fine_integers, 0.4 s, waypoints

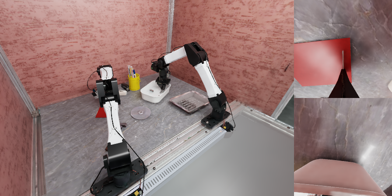R 447 -275 20, 11 -18 -98, -87 -50 0, 16. L 496 148 16, 1 3 -100, 78 -63 -1, 1. Camera -270 375 561, 69 -47 -55, -57 -82 0
44655,-27507,1961,26208,-15201,2740,1587,49585,14798,1644,-28167,-13499,-360,124

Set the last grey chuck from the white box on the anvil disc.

43445,-27552,5096,26012,-15009,2151,0,49527,14959,2634,-28211,-13524,-567,0
